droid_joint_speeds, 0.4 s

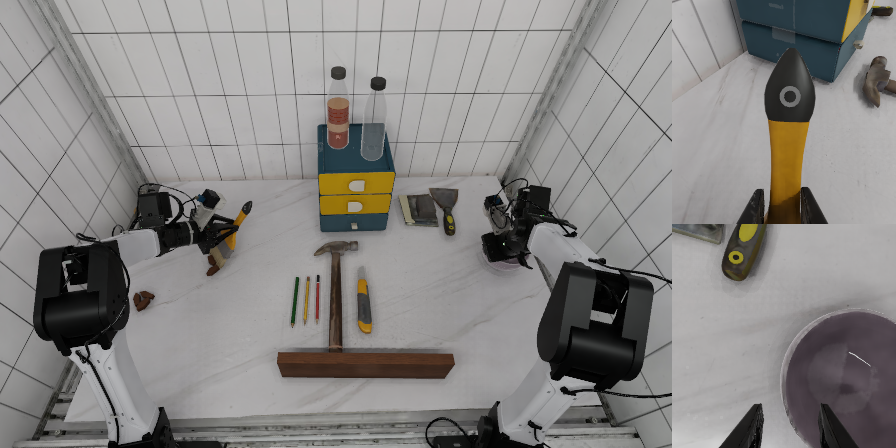R joints -16 101 72 -31 -5 -26, 422 -412 90, 49 -5 -87, 15 -98 14, 36. L joints 9 116 73 -2 54 42, 495 240 102, 52 -74 -42, -83 -56 -3, 21. Camera -93 -14 805, 64 -1 -77, -2 -100 0

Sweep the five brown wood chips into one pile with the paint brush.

[0.00, 0.00, 0.00, 0.00, 0.00, 0.00, 0.61, 0.40, -0.09, -0.01, -0.67, 0.14, 0.70, 1.00]
